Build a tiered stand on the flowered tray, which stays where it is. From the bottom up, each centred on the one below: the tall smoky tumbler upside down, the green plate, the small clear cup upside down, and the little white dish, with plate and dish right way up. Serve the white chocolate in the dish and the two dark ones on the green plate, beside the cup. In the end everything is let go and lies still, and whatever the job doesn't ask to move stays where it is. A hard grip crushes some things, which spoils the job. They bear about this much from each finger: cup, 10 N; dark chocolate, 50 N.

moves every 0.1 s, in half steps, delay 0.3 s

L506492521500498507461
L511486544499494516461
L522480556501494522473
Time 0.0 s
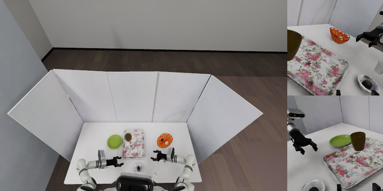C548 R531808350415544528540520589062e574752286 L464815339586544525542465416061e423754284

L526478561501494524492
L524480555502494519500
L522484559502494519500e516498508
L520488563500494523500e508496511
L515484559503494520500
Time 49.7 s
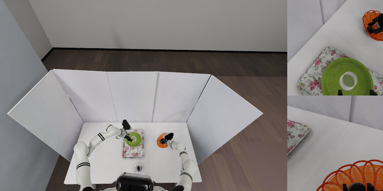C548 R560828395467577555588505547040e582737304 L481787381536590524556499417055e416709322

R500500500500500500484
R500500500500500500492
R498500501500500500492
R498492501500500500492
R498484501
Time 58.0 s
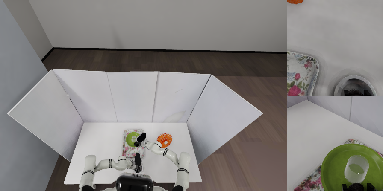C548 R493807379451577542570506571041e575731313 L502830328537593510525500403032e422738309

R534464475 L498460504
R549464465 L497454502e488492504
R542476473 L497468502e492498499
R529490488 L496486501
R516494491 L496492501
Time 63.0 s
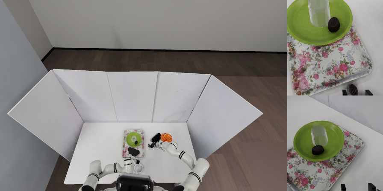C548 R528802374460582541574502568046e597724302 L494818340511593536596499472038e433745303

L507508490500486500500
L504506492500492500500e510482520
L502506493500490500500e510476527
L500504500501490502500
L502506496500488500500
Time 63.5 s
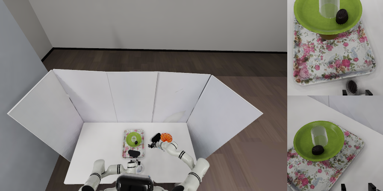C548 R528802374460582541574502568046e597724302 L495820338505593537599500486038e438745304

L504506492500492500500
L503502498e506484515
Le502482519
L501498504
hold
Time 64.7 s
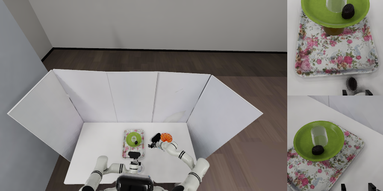C548 R528802374460582541573502568046e597724302 L495822338502593537600500495038e441740309

L506534511e511486512
L503524508
L501516504
L503510500
L502506499500500500492e506490508
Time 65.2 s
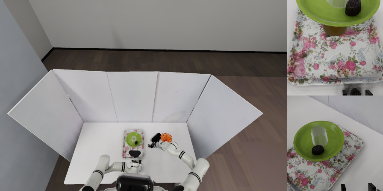C548 R528802374460582541573502568046e597724302 L496830343501593538600500498038e444739310

L500502497500500500492e504490509
L501498502500500500484
L500498503500500500484
L500500500500500500484
L500500500500500500485
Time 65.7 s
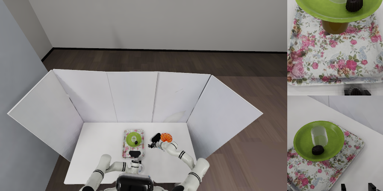C548 R528802374460582541573502568046e597724302 L496832343501593538600499498030e445738310

L500500500500500500492
L500500500500500500492
L500492500500500500492
L500486500
L498464501
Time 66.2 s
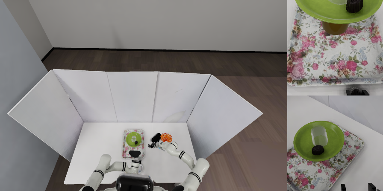C548 R528802374460582541573502568046e597724302 L496832343501593538600499498025e445738311

L497446502
L496446505e495466526
L496454505e498466527
L496472505
L498490504
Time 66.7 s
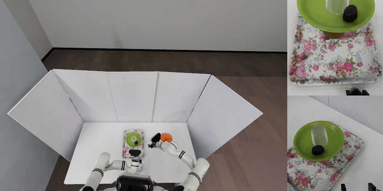C548 R528802374460582541573502568046e597724302 L497824343502593537600499498025e444735313

hold
hold
hold
R511504502 L494482512500508500490
R522508503499502498500 L490464523500518500490
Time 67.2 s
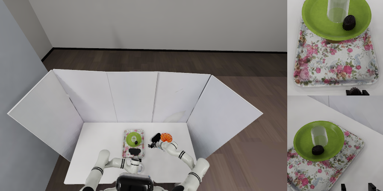C548 R528802374460582541573502568046e597724302 L496820343501593538600499498025e442731316

R536512505498504497500 L482450539500526500490
R541514504496504495500 L480444543500530500490
R532512503 L482456536502520499490
R534512505498502497500 L483460538502522499490
R541514504498504497500 L482458539500532500490
R550516507498506497500 L475462554502532499490
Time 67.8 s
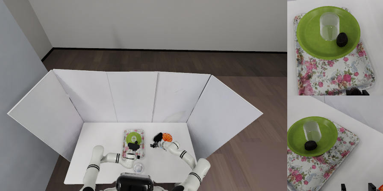C548 R533804375462583541574501567046e598723301 L493810350509593536598500478025e434723321

R549516505498504497500 L476474551502532499490
R549516508496506495500 L475484549502532499490e455482494
R548516507496506495500 L476488548499534498490e462486493
R545514506e501510492 L474492545499532498490
R545514506498504497500e501510492 L478488547499530498490
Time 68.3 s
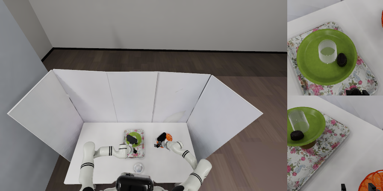C548 R544808377466585540576500565046e599722300 L489802360519593533586500449025e423714323

R546522501495506496500 L478490547499532498490
R543520500495504496500 L481488547500532497490
R544516505 L483492543499530498490
R541516504498504497500 L483496540499526498490
R541516504498506497500 L488516534498516497490
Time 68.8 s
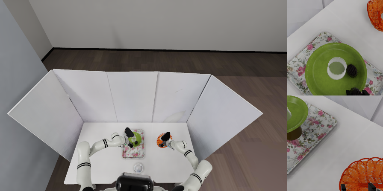C548 R556811379471587540578498563046e599723299 L483800371528593524564501423025e418711322

R537516502498502497500 L490528527496506498490
R524510502 L495526514
R518508501497502500500 L505520506
R518508504497502500500 L502520503
R520508503 L502518503
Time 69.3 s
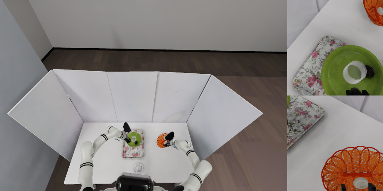C548 R567815380475589539579496561046e599724299 L478802382532593519550500414025e423713323

R511506502499502498500 L502512503
R507504500 L504508502
R506504501 L504506502
R508504501 L503506500
R507504502 L503506500
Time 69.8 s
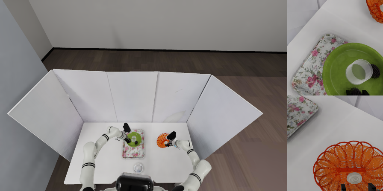C548 R571817381476589538580496560046e598724300 L478806383533593518550499414025e426715323

R507504502497502500500 L503506500
R507504500 L503508500
L503506500
hold
hold
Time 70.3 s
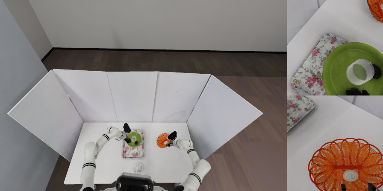C548 R574818381477590538580495559046e597724301 L478808383533593518550499414025e427716323

hold
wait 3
L502500499500500500514
L500500500500500500509
L500500500500500500506
hold
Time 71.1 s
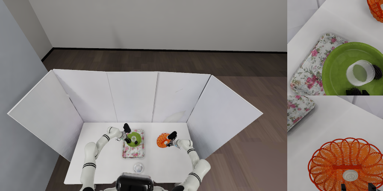C548 R574818381477590537580496559046e597724301 L478808383533593518550499413026e428716323

hold
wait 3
L496482498
L492466496
L471444492
L452432483
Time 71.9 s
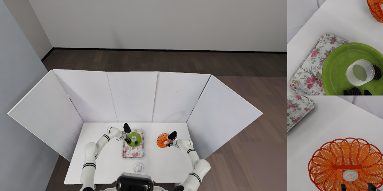C548 R574818381477590537580496559046e597724301 L479808383533593518550499413034e426716323

L452446473497494500492
L460466463494486495492
L484500449486480488484
L500526447481474484486
L513538440478470484491
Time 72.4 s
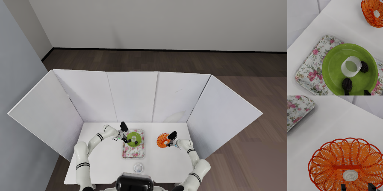C548 R574818381477590537580496559046e597724301 L473795377535592517552496415029e414710321

L519538438478470484500
L517540440480472483500e475548466
L515540441480472483500e476552461
L514542439480472483500
L517538440480472483500
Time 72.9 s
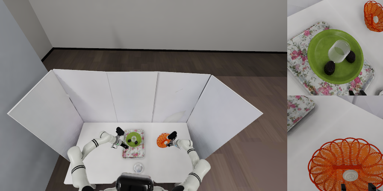C548 R574818381477590537580496559046e597724301 L476800363544589511570474433014e405715315

L515538441480472483500
L516540438480472483500
L516540438477472482500
L519540438477472482500
L520538440478470481500
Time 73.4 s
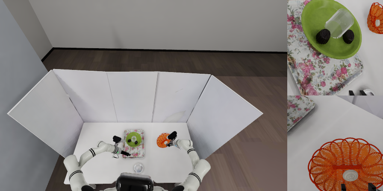C548 R574818381477590537580496559046e597724301 L480810348555583508578452459014e400726304

L518536441481472484500e497548432
L508524461487482490500
L510518470490486490500
L510518473488484491500
L509520468488486491500
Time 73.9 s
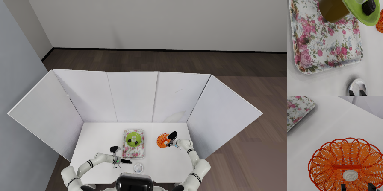C548 R574818381477590537580496559046e597724301 L484819334565576508576436488014e397736290

L509516476492488493500
L505510484494492495500
L504508485495494496500
L503508488495494496500
L503508488496494498500
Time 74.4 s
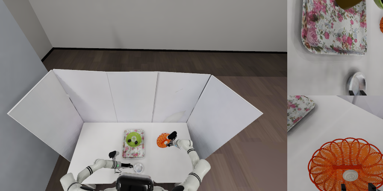C548 R574818381477590537580496559046e597724301 L486823328569572510572431502014e398741282

L504506489496494498500
L504506489498496497500
L503508490498496497500
L502508489496496498500
L502504493
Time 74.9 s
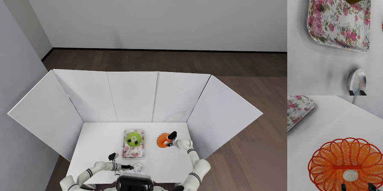C548 R574818381477590537580496559046e597724301 L487824325570570511570429508014e398743279

L502502496
hold
hold
hold
L508510507
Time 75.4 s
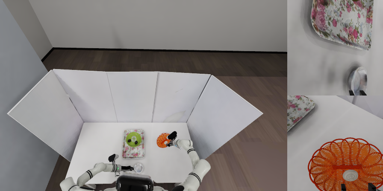C548 R574818381477590537580496559046e597724301 L488825324571570511569428511014e399744278

L514520515
L524520515
L530518510
L525514506
L517512502
L510508503
L508504501
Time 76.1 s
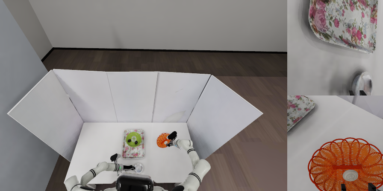C548 R574818381477590537580496559046e597724301 L492830326571570511569429511014e403746280

L506500501499500498486
L503500500499500498486
L501498502500500500494
L501498502500500500495
L500498500502500499495
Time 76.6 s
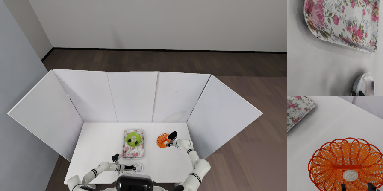C548 R574818381477590537580496559046e597724301 L494832326571570511569428511007e406748281

L498494501
L498486501
L498464501
L497446500
L495448504
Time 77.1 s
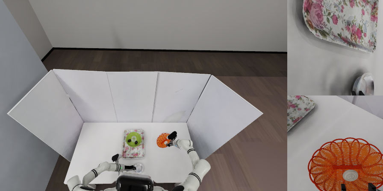C548 R574818381477590537580496559046e597724301 L494830326571569511568428511007e405747281

L492458503
L494478502
L496494501
L496502498
Le504506495
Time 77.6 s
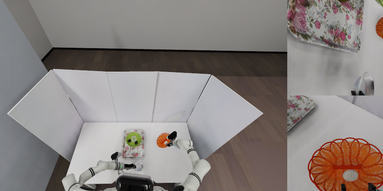C548 R574818381477590537580496559046e597724301 L494819327572569512568427512007e400743282

hold
hold
hold
hold
L495486524500498500495
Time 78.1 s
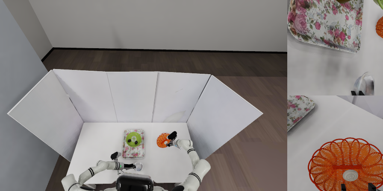C548 R574818381477590537580496559046e597724301 L494819327571569512568428511007e399743282

L491472544498496501495
L484454575500492500495
L479448586500492500495
L475444594501492502495
L477442590500492500495
L479442591500492500495e511476544
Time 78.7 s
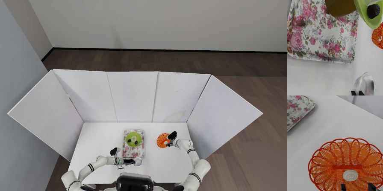C548 R574818381477590537580496559046e597724301 L492812337571569514568428514007e399740287

L479444591498492501495e515476546
L481442587498492501495
L483440588500492500495
L483450580500492500495
L487464565500494500495
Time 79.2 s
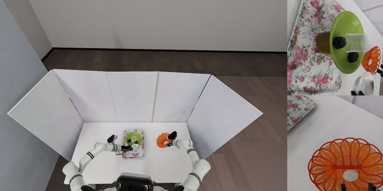C548 R574818381477590537580496559046e597724301 L486798361569570519567428520007e401733299

L490474550
L493494540500498500495
L497510532
L500516523
L504508515
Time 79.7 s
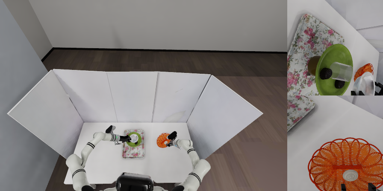C548 R574818381477590537580496559046e597724301 L481789378568570523566428524007e406726309

L505510506
L504512505
L502514503
L502510503
L502508503
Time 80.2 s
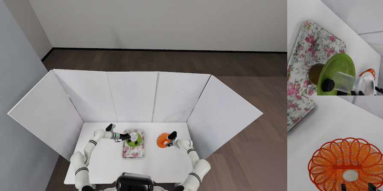C548 R574818381477590537580496559046e597724301 L480793383567570524566429524007e411726313

L504508502
L504508499
L503510498
L503504500
hold
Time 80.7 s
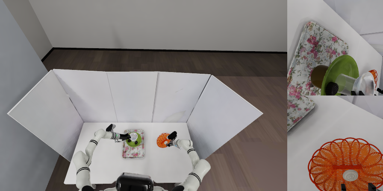C548 R574818381477590537580496559046e597724301 L480796384567570523566429524007e413726314

hold
hold
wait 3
R493510510508500504500 L500500500500498500514
R486520521514500509500 L500500500500498500512
R480534523515502514500 L496504498500500500509
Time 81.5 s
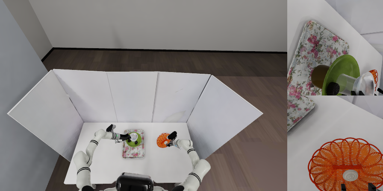C548 R574818381477590537580496559046e597725301 L480797384568570523566428524007e414727314

R476540525515502514500 L494504499
R479540516510502510500 L502500499
R483536508502504506500
R489526506
R489514508
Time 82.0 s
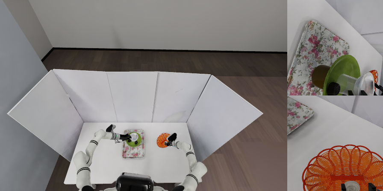C548 R571824387471583548580494559046e592732299 L480797384568570523565428524017e414727314

R493510508
R495506506
R492502503501500502492
R496498501501498502492
R498498501500500500484
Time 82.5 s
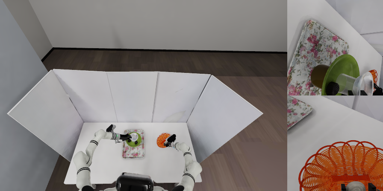C548 R570830388470582548581495558046e587735302 L481797384568569523565428524017e414727314

R500500500500500500484
R501500502502498499484
R501500502500502500492
R500500500500500500492
R500496500500498500492 L492492499
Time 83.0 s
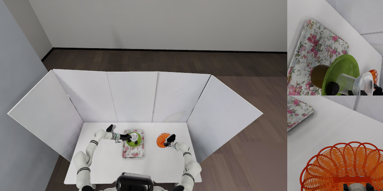C548 R569830388470582549581495559038e586736302 L481797384568569523565428524017e414727313

R500494500 L484484495
R501486502 L470472490
R503480500 L461464484
R507476500 L450458477501500502540
R507472500 L445456474501500502540
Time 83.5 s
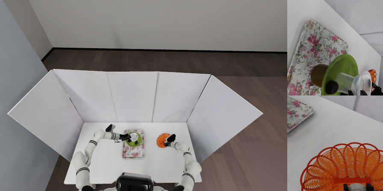C548 R568829388469582548581496558038e587735302 L479794383568569523565428524017e411726312

R508476501 L453464481498498501532
R510480500 L458466481498498501512
R507482500 L464466479
R506482501 L463470480
R504484499 L468476484
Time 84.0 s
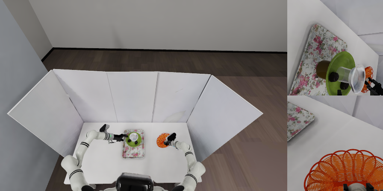C548 R568823388469582549581496558038e591733300 L469785378568569523565428525059e400723307

R504490499 L480484490
R504492499 L484486492
R504494499 L487486490
R503492500 L487488492
R504494499 L488490494
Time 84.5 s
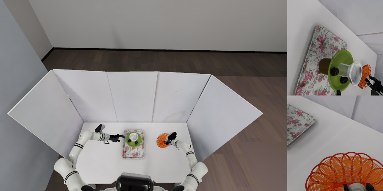C548 R569819388469582549581496558038e594731299 L462779374568570524565428525061e394720303

R503494500 L491490494
R503496498 L491490494
R502496499 L492492493
R504496499 L491492494
R504496499 L494494495
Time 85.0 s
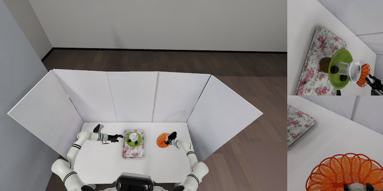C548 R569818388469582549581496558038e595730299 L460776372568570524565428525061e392719301

L496496498
hold
hold
hold
hold
